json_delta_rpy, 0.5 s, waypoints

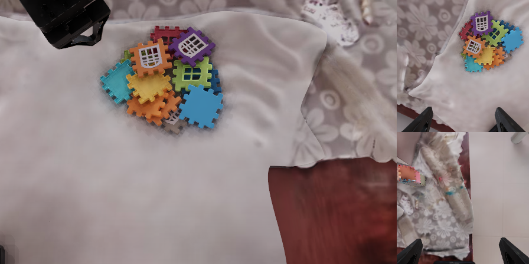R 270 -438 310, 45 2 -89, 1 -100 -2, 95. L 247 158 179, 12 -7 -99, -88 -47 -7, 77. Camera -118 13 711, 36 4 -93, -11 -99 -9

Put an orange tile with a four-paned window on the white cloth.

{"left": {"position": {"x": -13.9, "y": -102.7, "z": -106.6}, "rotation": {"roll": 2.6, "pitch": 10.6, "yaw": -36.6}, "grip": 0.76}}
